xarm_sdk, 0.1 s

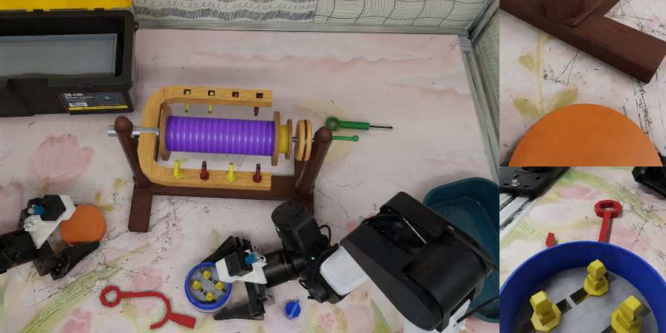R 160 10 16, -25 91 -32, 97 26 -3, 87. L 268 253 13, 48 -71 -51, -83 -56 0, 78. Camera -3 -11 843, 43 -4 -90, -1 -100 4
right.set_servo_cartesian([159.7, 10.1, 16.1, -175.0, -71.5, 100.1])
right.set_gripper_position(842)
left.set_servo_cartesian([268.5, 253.3, 12.5, -179.7, -59.1, -56.5])
left.set_gripper_position(754)

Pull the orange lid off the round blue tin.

right.set_servo_cartesian([167.1, 12.9, 42.3, -179.0, -72.4, 103.3])
right.set_gripper_position(850)
left.set_gripper_position(353)
